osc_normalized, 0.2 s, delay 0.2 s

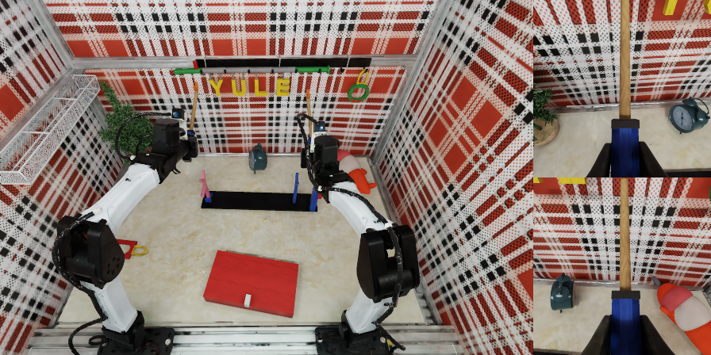R 526 -223 273, 95 3 -33, 4 -100 2, 24. L 549 196 290, 90 -5 -43, -7 -100 -2, 24. Camera -124 -61 882, 65 -1 -76, -1 -100 0

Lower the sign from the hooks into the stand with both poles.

[0.038, 0.000, 0.008, -0.008, 0.002, 0.000, 1.00, -0.001, 0.002, -0.003, 0.000, 0.000, 0.000, 1.00]
